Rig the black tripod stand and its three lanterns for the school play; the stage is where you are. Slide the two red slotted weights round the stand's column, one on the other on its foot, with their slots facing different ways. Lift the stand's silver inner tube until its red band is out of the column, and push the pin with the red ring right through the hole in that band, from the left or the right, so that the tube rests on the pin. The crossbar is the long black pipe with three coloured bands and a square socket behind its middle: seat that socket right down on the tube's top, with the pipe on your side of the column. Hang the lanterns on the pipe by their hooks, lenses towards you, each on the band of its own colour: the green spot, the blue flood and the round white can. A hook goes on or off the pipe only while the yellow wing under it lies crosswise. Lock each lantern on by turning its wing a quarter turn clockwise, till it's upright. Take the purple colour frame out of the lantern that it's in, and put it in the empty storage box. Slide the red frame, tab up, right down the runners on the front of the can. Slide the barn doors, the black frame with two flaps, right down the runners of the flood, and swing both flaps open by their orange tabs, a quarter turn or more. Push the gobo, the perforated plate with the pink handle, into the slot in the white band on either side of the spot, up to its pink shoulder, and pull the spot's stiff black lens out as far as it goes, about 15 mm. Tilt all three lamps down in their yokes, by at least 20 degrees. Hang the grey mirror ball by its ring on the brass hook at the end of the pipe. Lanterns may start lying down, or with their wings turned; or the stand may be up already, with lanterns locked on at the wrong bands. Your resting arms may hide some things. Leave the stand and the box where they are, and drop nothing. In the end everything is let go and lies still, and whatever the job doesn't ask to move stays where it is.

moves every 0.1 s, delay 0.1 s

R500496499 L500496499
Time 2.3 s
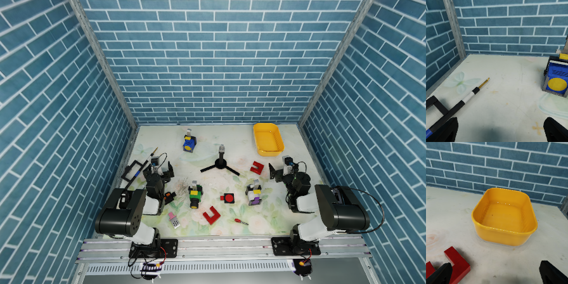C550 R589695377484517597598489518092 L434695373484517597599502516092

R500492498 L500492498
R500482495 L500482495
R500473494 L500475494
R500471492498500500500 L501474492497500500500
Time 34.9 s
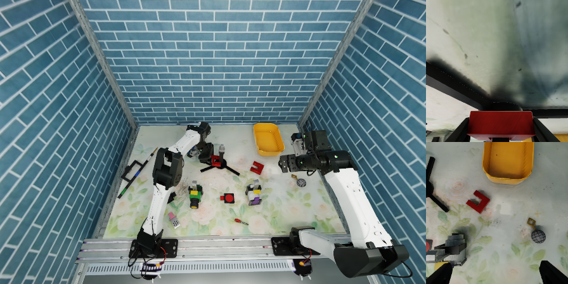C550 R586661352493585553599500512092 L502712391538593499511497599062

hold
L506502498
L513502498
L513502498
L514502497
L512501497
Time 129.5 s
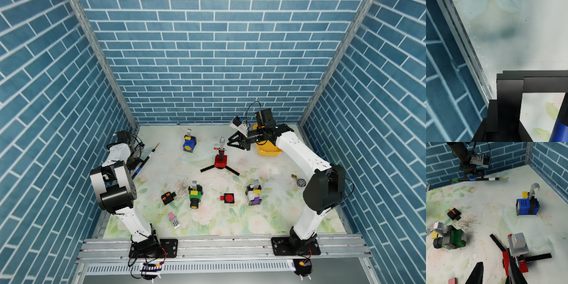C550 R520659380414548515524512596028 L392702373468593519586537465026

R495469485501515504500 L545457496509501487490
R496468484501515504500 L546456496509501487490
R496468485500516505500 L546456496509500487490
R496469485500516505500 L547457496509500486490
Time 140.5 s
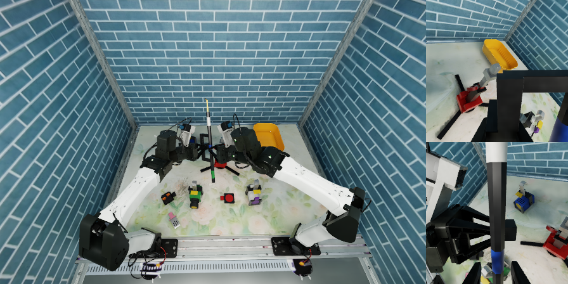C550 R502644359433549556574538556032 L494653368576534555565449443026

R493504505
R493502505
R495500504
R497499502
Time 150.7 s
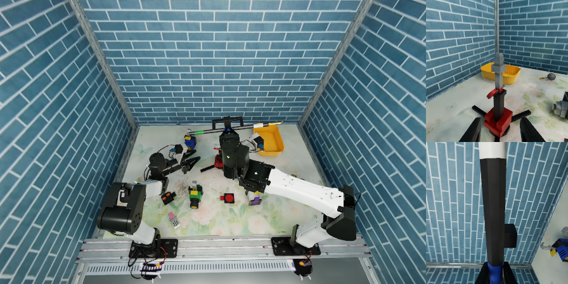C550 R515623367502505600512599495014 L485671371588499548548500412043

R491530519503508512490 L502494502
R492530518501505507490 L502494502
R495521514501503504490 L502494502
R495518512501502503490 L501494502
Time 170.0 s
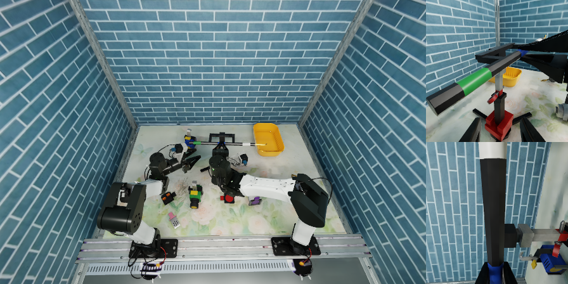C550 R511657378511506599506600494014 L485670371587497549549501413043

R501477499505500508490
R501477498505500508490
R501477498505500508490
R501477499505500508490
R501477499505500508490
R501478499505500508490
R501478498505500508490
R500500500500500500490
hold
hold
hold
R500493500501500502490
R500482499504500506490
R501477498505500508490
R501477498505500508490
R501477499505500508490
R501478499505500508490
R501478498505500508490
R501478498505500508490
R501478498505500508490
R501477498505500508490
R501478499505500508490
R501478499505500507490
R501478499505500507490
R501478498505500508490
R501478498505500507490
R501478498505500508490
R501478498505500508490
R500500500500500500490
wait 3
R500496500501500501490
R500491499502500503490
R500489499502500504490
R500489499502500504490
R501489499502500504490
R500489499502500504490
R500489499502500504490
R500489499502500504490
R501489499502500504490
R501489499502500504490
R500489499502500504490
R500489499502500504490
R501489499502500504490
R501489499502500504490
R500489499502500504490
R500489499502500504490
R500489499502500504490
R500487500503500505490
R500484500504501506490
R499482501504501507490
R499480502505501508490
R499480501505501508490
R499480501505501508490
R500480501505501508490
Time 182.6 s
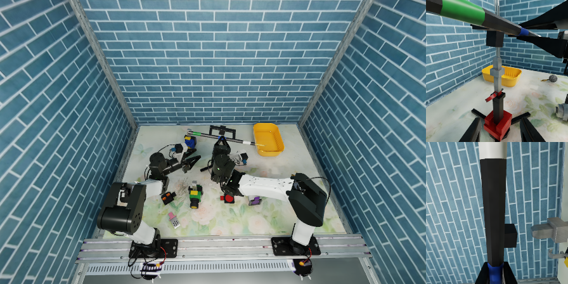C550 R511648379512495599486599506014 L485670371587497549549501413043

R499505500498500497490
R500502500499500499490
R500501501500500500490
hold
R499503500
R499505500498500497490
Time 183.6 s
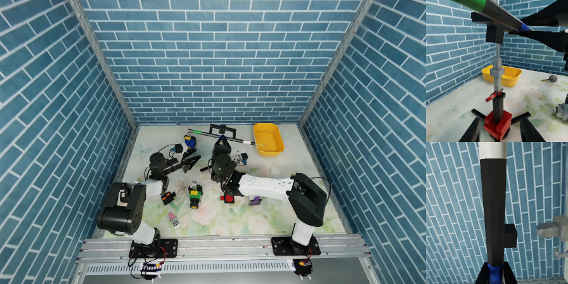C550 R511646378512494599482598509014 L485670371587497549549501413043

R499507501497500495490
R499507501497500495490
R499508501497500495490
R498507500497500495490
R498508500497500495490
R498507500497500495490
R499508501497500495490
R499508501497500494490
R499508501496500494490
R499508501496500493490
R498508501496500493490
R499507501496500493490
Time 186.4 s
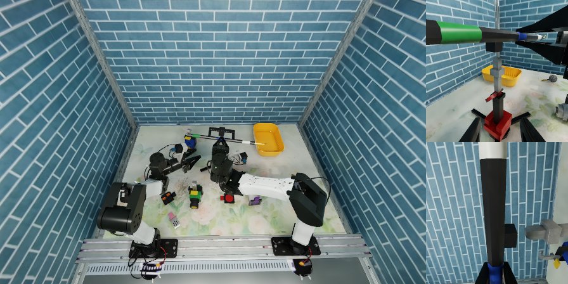C550 R510650379512499599493600502014 L485670371587497549549501413043

R502495498497499496490
R502495498497499496490
R503495498497499496490
R503494498497499497490
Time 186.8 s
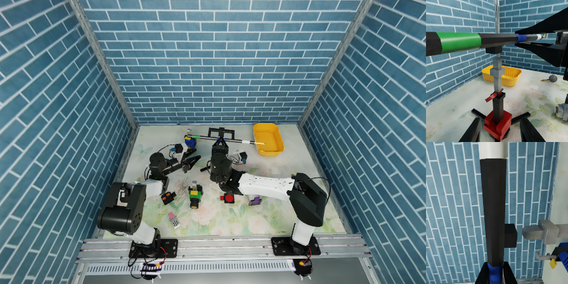C550 R510651379511500599496600500014 L485670371587497549549501413043

R503493498498500497490
R503492497
R504492497
R505493497
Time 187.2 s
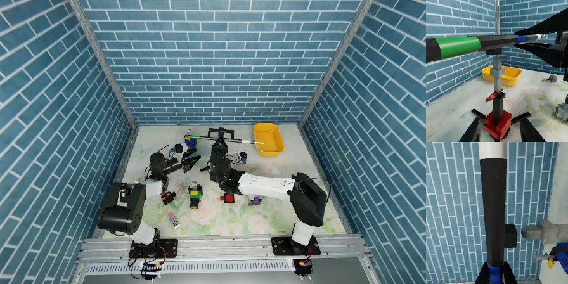C550 R510651379511501599498600499014 L485670371587497549549501413043

R505493498
R505493498
R505493498
R504493497
R504493497
R504493498
R504494498
R504494498
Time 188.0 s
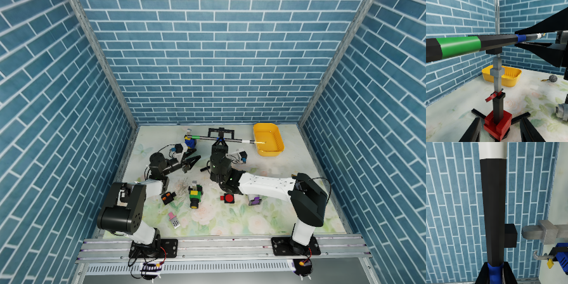C550 R510651379511501599498600499014 L485670371587497549549501413043

R504494498
R504494498
R504494498
R503494498
R502497499
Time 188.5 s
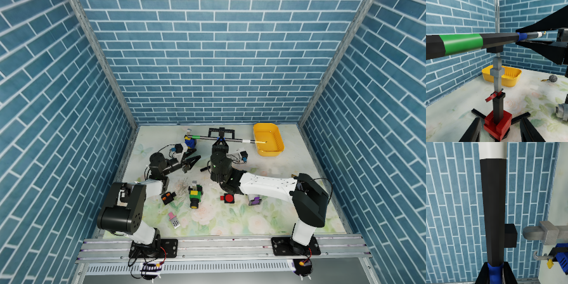C550 R511650379511502599499600498014 L485670371587497549549501413043

hold
R500502500
R499502500
hold
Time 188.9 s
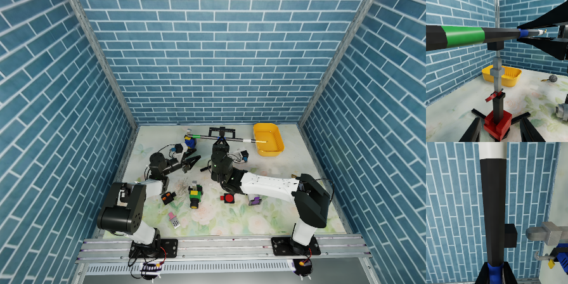C550 R511649378511502599499600498014 L485670371587497549549501413043

hold
R500505500
R500510501
R499514500
R499517500
R499522500
R500527501
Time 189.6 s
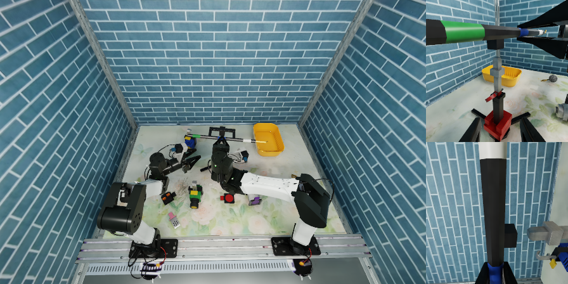C550 R511649378511501599498600499014 L485670371587497549549501413043

R499529501
R498531501
R497528501498500497490
R497530502498500497490
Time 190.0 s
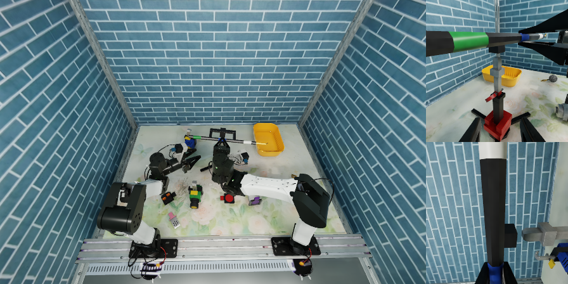C550 R512651378511500599496600500014 L485670371587497549549501413043

R497530502498500497490
R497531502498500497490
R497532501497500496490
R497532501497500496490
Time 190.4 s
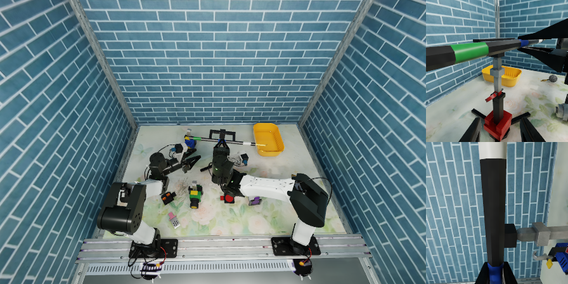C550 R511653378511500599496600500014 L485670371587497549549501413043

R498530501498500497490
R498527501498500497490
R498525501498500497490
R498523501498500497490
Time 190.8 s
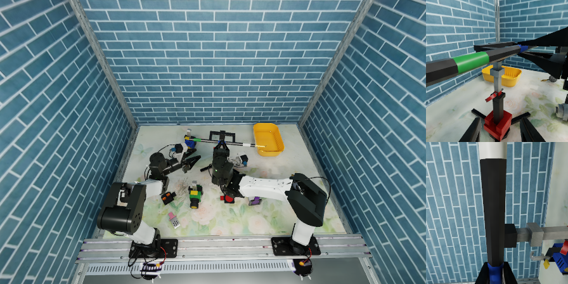C550 R512655378511500599496600500014 L485670371587497549549501413043

R498524501498500496490
R498524501497500496490
R498525501497500496490
R497525501497500496490
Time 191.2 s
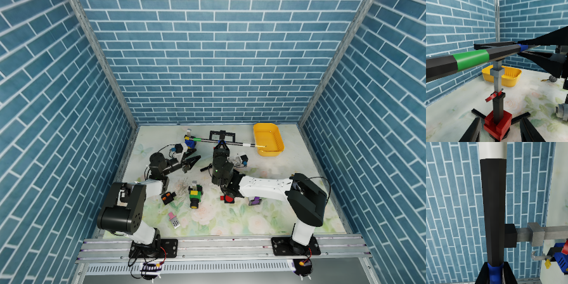C550 R512655378511500599495600501014 L485670371587497549549501413043

R497525501497500496490
R497525501497500496490
R498524501497500496490
R498524501497500496490
R498523501497500495490
R498523501497499495490
R500500500500500500490
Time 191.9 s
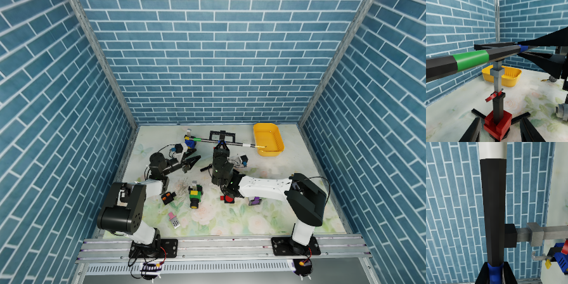C550 R512655378512500599495600501014 L485670371587497549549501413043

hold
hold
hold
hold
R500500500
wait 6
R499502500
R499503500
R499505501499500498490
R499507501498500497490
R499508501498500497490
R498510501498499496490
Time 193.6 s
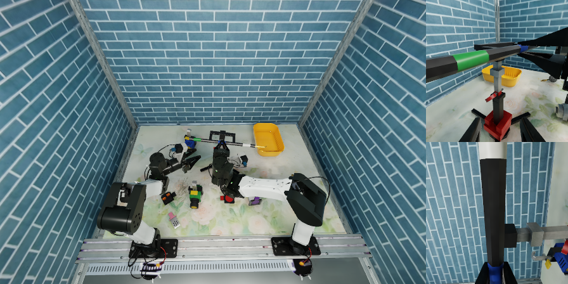C550 R512655378512500599495600501014 L485670371587497549549501413043

R498512501497499496490
R497514501497499495490
R497513501497499495490
R497513501497499495490
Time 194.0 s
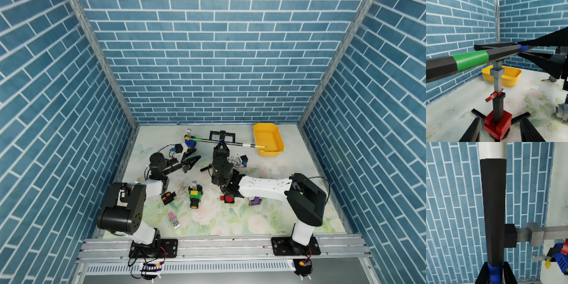C550 R512655378512500599495600500014 L485670371587497549549501413043

R497513501497499495490
R497513501497499496490
R497513501497499496490
R497513501497499496490
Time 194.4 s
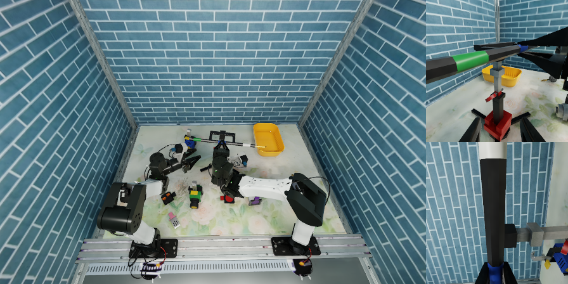C550 R511655378512500599495600500014 L485670371587497549549501413043

R497513500497499496490
R497513500498499496490
R497513501498499496490
R498513501498499496490
R498513501498499496490
R497513501498499496490
R497513501498499496490
R497513501498499496490
R497513501498499496490
R497513501498499496490
R497513500498499496490
R497513500498499496490
R498513501498499496490
R498513501498499496490
R498513501498499496490
R497513500498499496490
R497513500498499496490
R498513500498499496490
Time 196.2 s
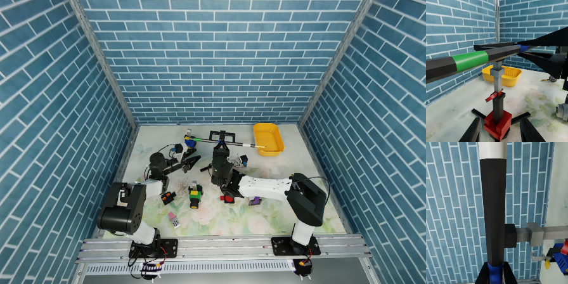C550 R511655378512500599495600500014 L485670371587497549549501413043

R498514501498499496490
R498514501498499496490
R498514501497499496490
R497514500497499496490
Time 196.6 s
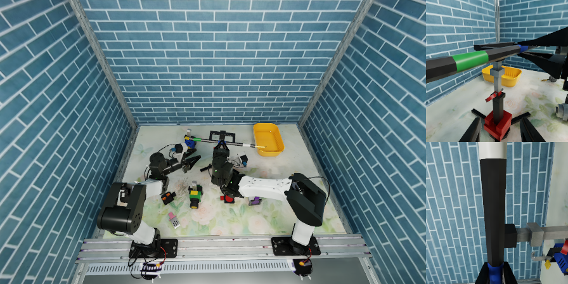C550 R511655378512500599495600500014 L485670371587497549549501413043

R497514500497499496490
R497514501497499496490
R498514501497499496490
R498514501497499496490
R497514500497499496490
R497514500497499496490
R498514501497499496490
R498514501497499496490
R498514501497499496490
R497514500497499496490
R497514500497499496490
R498514501497499496490
R498514501497499496490
R498514501497499496490
R497514500497499496490
R497514500497499496490
R498514501497499496490
R498514501497499496490
R498514501497499496490
R497514500497499496490
R497513500497499496490
R497513500497499496490
R498513501498499496490
R498513501498499496490
R498513501497499496490
R497513501497499496490
R497513500497499496490
R497513500498499496490
R498513501498499496490
R498513501497499496490
R498513501497499496490
R497513500497499496490
R497513500497499496490
R498513501498499496490
R498513501498499496490
R498513501497499496490
R497514500497499496490
R497514500497499496490
R497514500497499496490
R498514501497499496490
R498514501497499496490
R498514501497499496490
R497514500497499496490
R497514500497499496490
R497513501498499496490
R498513501498499496490
R498513501498499496490
R497514500497499496490
R497512501498499496490
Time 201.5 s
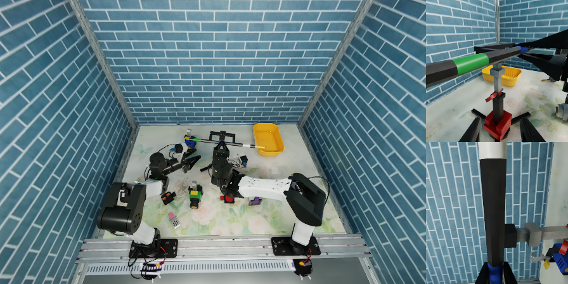C550 R511657378512501599497600499014 L485670371587497549549501413043

hold
R499498500
R499498500
R499498500
R499498500
R499498500
R499498500
R499498500
R499498500
R499498500
R499501500
R499504500
R499506500
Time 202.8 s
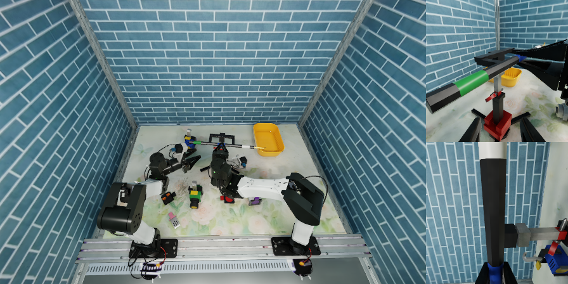C550 R511660378512502599499600498014 L485670371587497549549501413043

R499505500
R499504500
R499503500
R499504500
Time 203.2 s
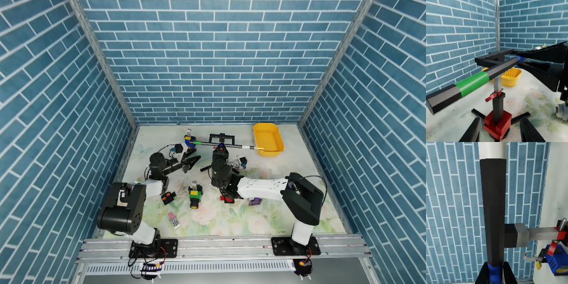C550 R511660378512501599499600499014 L485670371587497549549501413043

R499503500
R499503501
R499503501
R499503501
R499503500
R499503500
R499503500
R499503500
R499503500
R500502500499500500514
R500501500500500500514
R500500500500500500512
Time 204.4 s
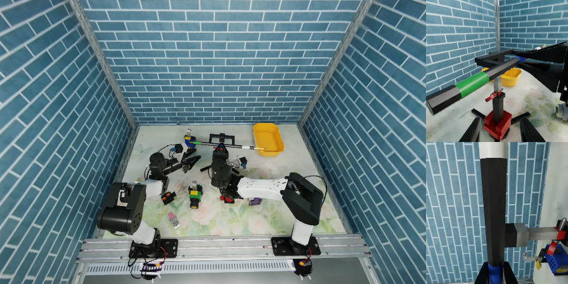C550 R511661378511502599500600498020 L485670371587497549549501413043

R504494499501502502500
R505493499501502502500
R505493499501502502500
R506489495501503502500
R507486490501503502500
R507484484501503502500
R507482479501503502500
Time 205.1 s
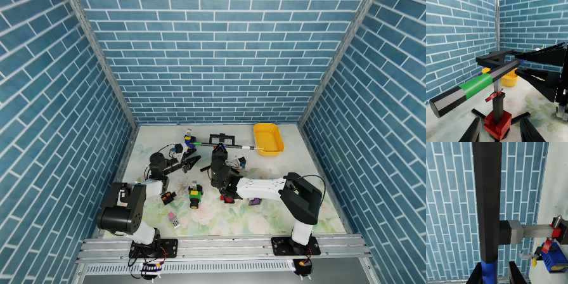C550 R510662378509502600501600498027 L485670371587497549549501413043

R507481477501503502500
R508481478501504503500
R512480482502505504500
R514477485503506506500
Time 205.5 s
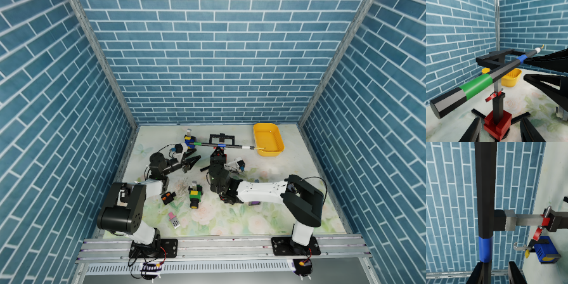C550 R508664373506504600505600495027 L485670371587497549549501413043

R515475486504507508500
R514473488504507508500
R514474487504506508500
R515473487504506508500
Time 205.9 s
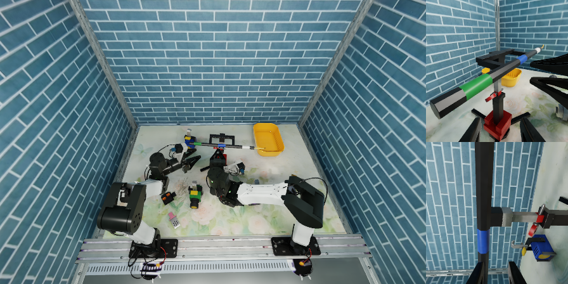C550 R507664370506505600506600495027 L485670371587497549549501413043

R515473488504506508500
R515473491504507509500
R515474493504507509500
R515474494504506508500
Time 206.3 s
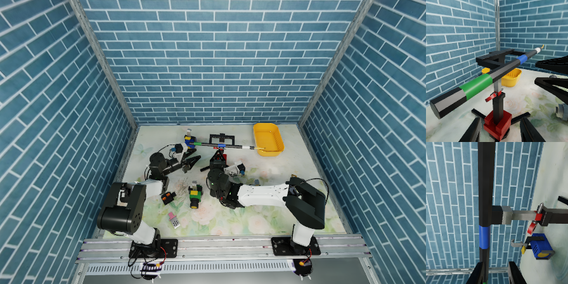C550 R507664369506504600506600495027 L485670371587497549549501413043

R514474494504506508500
R514474494504506508500
R513474494504506509500
R513474494504506509500
R513474494504506509500
R513474494504506509500
R513474495504506509500
R512476495504505508500
